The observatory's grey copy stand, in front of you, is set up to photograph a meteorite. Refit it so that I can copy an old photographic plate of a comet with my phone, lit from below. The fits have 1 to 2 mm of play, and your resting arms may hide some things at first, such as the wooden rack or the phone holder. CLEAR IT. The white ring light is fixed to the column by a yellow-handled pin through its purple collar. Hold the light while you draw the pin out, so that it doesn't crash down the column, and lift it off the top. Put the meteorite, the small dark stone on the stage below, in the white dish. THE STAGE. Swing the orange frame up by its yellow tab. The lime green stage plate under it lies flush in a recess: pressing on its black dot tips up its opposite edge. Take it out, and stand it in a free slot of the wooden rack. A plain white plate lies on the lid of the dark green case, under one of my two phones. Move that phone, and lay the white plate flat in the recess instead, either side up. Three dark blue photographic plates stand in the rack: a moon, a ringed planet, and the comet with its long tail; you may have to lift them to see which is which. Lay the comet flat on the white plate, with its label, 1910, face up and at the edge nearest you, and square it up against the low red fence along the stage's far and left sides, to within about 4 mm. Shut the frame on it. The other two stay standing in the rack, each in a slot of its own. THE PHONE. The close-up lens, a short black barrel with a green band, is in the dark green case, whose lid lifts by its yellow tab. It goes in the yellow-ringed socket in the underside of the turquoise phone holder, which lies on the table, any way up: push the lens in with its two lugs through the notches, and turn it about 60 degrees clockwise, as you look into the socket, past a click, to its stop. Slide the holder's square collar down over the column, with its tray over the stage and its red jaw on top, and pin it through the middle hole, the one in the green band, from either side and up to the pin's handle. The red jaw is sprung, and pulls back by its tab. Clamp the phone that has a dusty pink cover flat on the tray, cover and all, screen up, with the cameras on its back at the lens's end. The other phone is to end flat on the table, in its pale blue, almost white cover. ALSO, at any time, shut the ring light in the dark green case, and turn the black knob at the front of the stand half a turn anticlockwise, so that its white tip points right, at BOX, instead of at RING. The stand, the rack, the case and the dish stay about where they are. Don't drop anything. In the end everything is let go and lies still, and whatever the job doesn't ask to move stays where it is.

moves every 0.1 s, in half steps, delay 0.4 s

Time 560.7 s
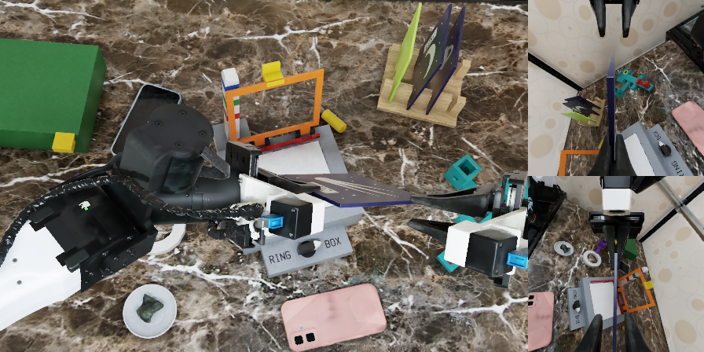C566 R539634296413538531504443582022 L517646306591537519494557418004

R524454555477500502500
R509490573464502504478
R501536584453506505478
R494586576451510504492
R494606580455512499500
R500624578461514497500
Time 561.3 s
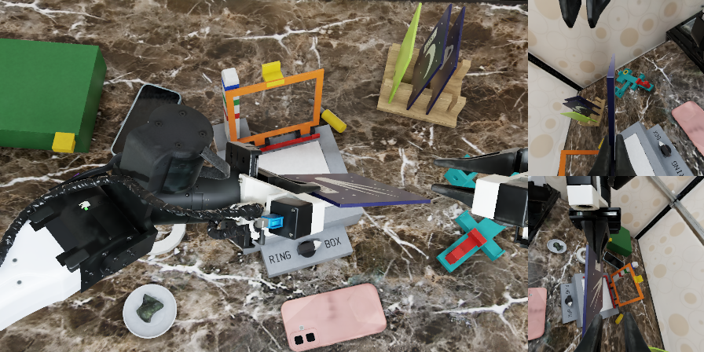C566 R544627306413539531506446584015 L517646306591537519494557418004

R501632580464514495500
R501638575470512492500
R500640569474512492500
R499642563477510493500
R500642560479510493500
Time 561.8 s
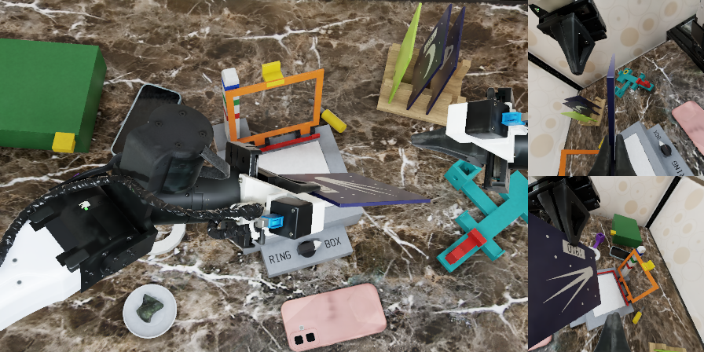C566 R543642321412543522511472595000 L517646306591537519495557418004

R500640555483510493500
R501640548485508492500
R500630538488508493500
R499620534490506494500
R499606525493506495500
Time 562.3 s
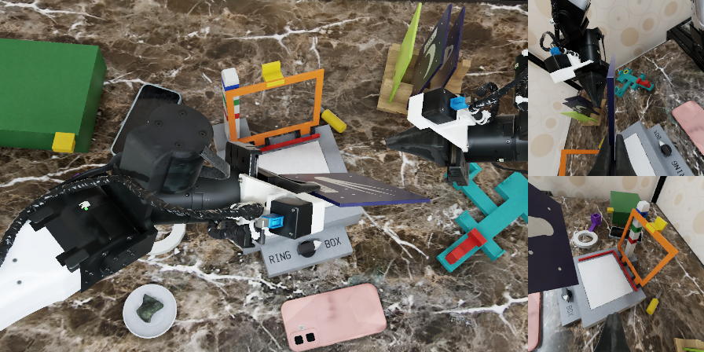C566 R543668333414547518515490598000 L517646306591537520495557418004

R498594523495504494500
R499578516495504494500
R499568512495504494500
R499550503493504495500
R498538496493502495500
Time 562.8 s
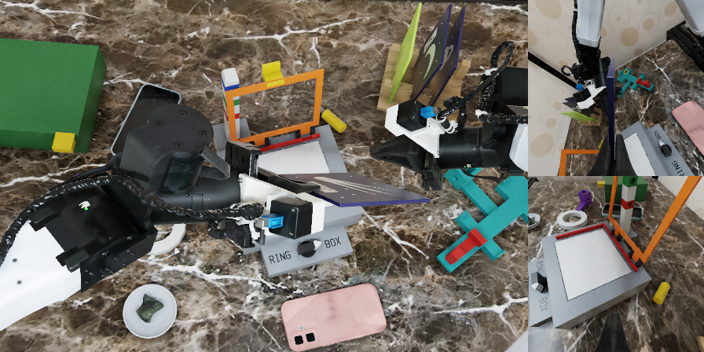C566 R543690339415549517519497598000 L517646306591537520495557418004

R497528493493502495500
R497526490493502495500
R497526490493502495500
R498526487491502495500
R497522490492500497500
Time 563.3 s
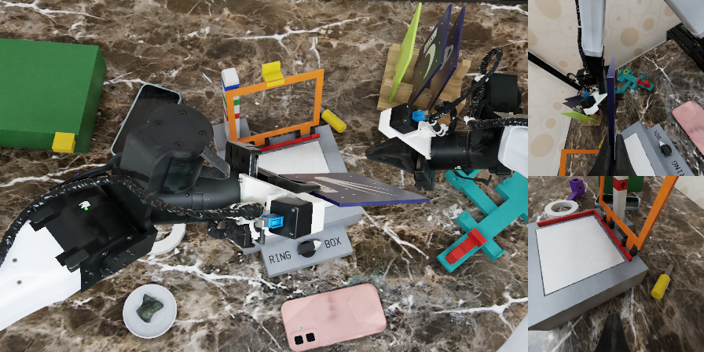C566 R543696343415550519520497598000 L517646306591537520495557418004

R499516494
R500510496
hold
hold
hold
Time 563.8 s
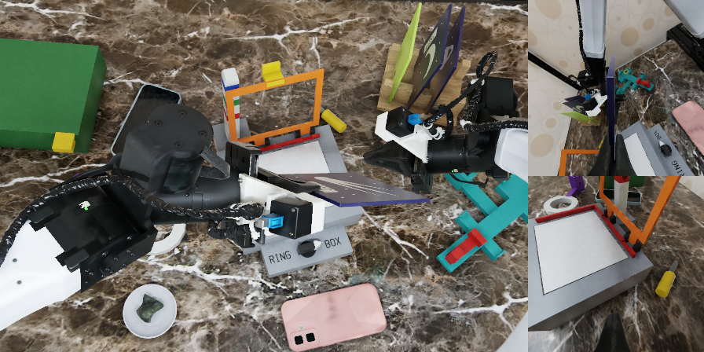C566 R543699342416552518520499598000 L517646306591537520495557418004

hold
R495506503
R488514503
R483526506
R479534508
R479534512
R480530514
R481518511
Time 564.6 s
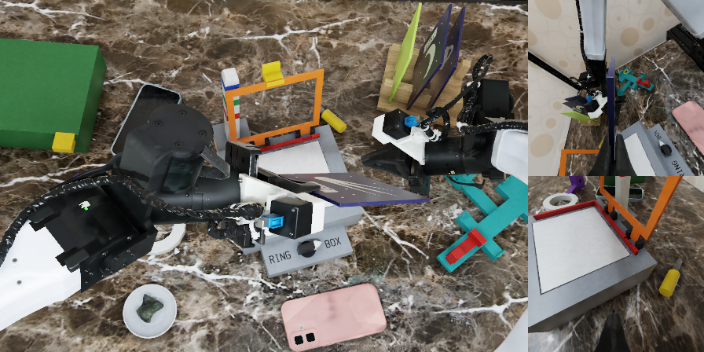C566 R542701341416552517520500598000 L517646306591537520495557418004

R482508509
R485502505
R487498504
R488496503
R487494500504502498500
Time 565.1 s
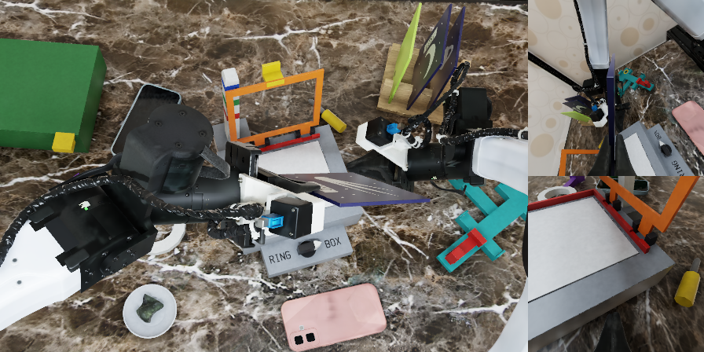C566 R537707341416552515519502598000 L517646306591537520495557418004

R482490495
R479488493504502500500
R475482490
R472478487504500505500
R468476484504498505500
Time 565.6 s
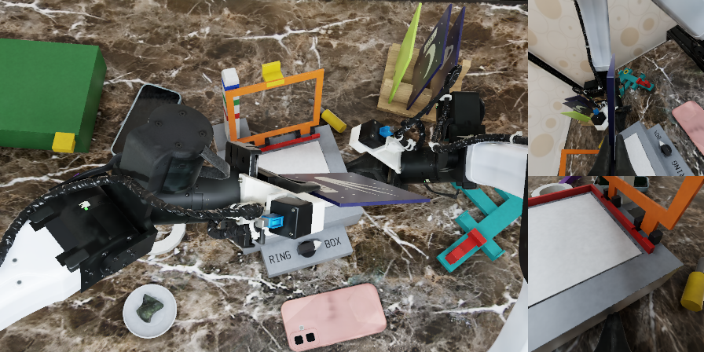C566 R536709341417553517521502598000 L517646306591537520495557418004

R464478482503496505500
R461476479502494508500
R457476474502492508500
R453476472500490509500
R449476469500490509500
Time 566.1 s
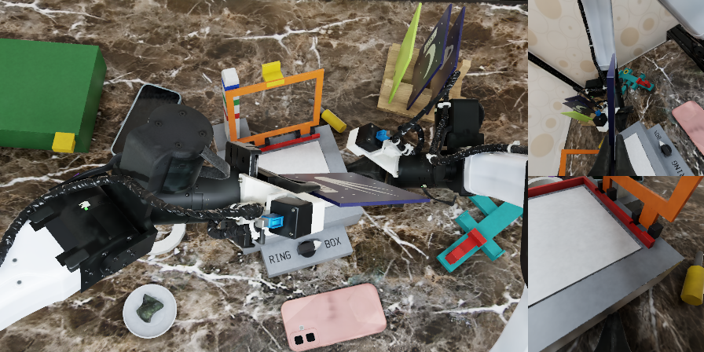C566 R536710341420555522526499596000 L517646306591537520495557418004

R444476467499488512500
R441476464500486513500
R442476463500484513500
R442476463498482514500
R442474462496480515500
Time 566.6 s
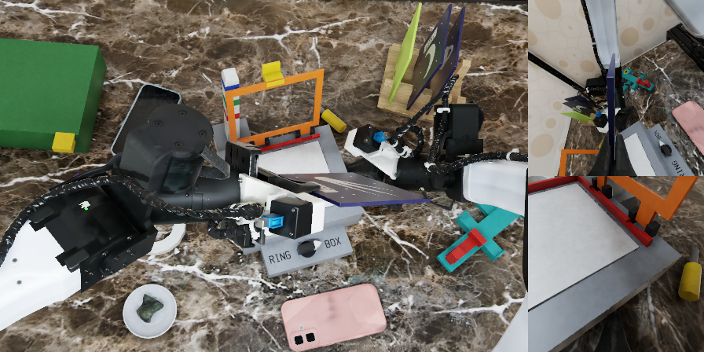C566 R536710341422557527531498595000 L517646306591537520495557418004

R442474462497478517500
R443474461497478517500
R443474461497478517500
R443474461499478516500
R443474461499478516500
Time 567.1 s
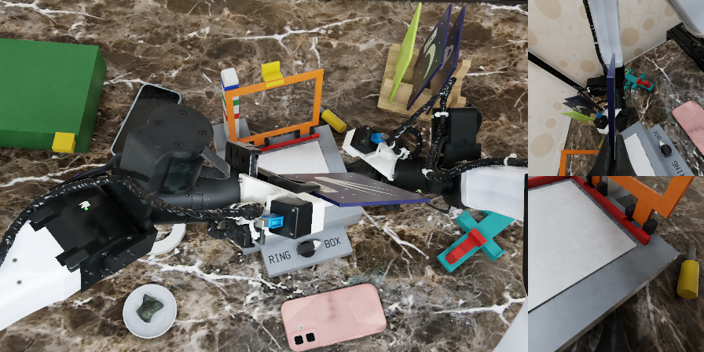C566 R536710341424558529534497594000 L517646306591537520495557418004

R443474461497478517500
R443474461497478517500
R443474461497478517500
R443474461497478517500
R441472460497478517500
R438472459497478517500
R434470456497478517500
R432470455497478517500
R430468452497476517500
R427466451497476517500
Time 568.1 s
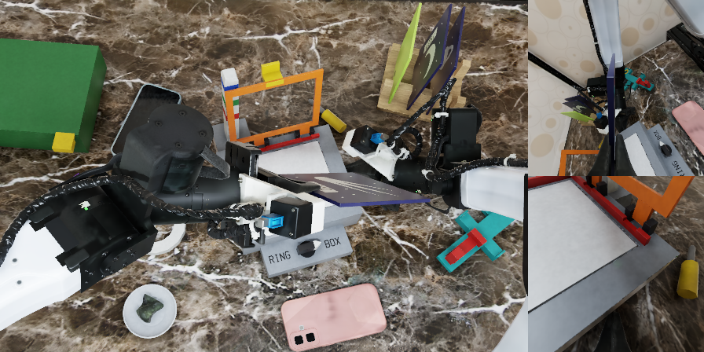C566 R536710341424558530534497594000 L517646306591537520495557418004

R426466447498474519500
R425464445496474520500
R422464444497474521500
R422462444495474522500
R421462443495472522500
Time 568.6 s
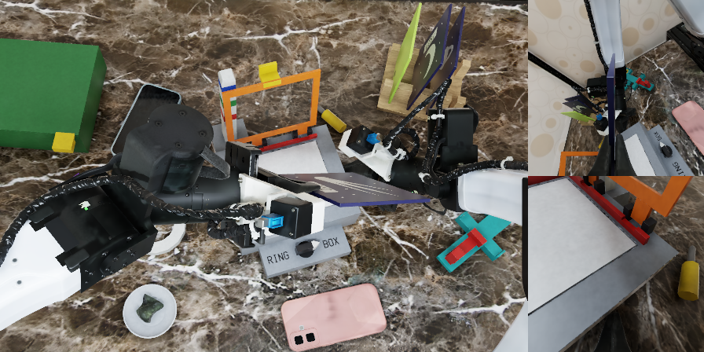C566 R535710341426559531535495593000 L517646306591537520495557418004

R420460441495472522500
R422460440495472522500
R422458440495470522500
R426460443495470522500
R428460444496470524500
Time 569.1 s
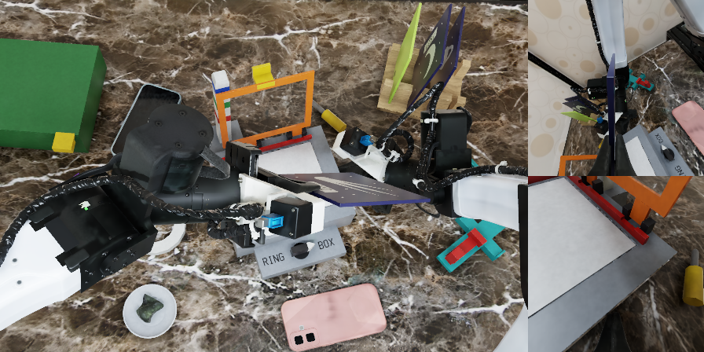C566 R533710341427560532537494593000 L517646306591537520495557418004

R432460446496470524500
R434462445496470524500
R434462445496470524500
R435462447496470524500
R435460447496470524500
